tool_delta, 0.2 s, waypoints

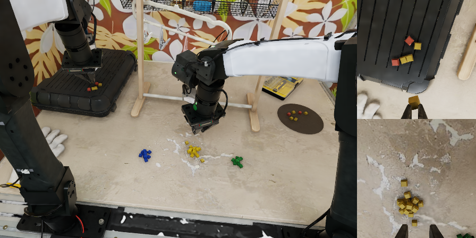R 72 458 414, -6 99 10, 92 1 39, 23. L -258 384 548, -4 97 24, 99 0 13, 8. Camera 539, 2 71 71, 100 -3 0

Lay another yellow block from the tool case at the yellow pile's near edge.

R470534485499501504501 L473534486494500517494
